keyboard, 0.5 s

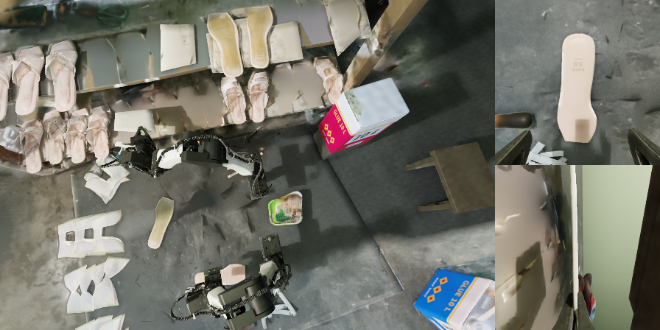R -438 950 385, -32 21 92, -3 -98 21, 3. L -147 1160 -242, -16 99 0, -18 -3 98, 94. Camera 1294, 0 97 24, 100 0 0

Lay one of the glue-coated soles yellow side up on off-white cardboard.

R> f2 e1 x2
